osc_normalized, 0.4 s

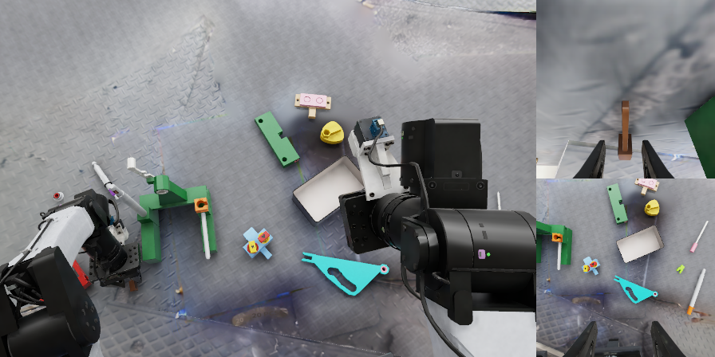R 265 -231 389, 41 -1 -91, -6 -100 -1, 50. L 333 210 21, -39 0 -92, 1 -100 0, 35. Camera 165 -64 875, 34 -10 -93, -29 -96 0

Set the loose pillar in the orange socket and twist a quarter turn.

[-0.080, -0.232, -0.270, 0.011, 0.094, -0.072, 0.08, 0.057, 0.018, 0.190, -0.012, -0.023, 0.005, 0.24]
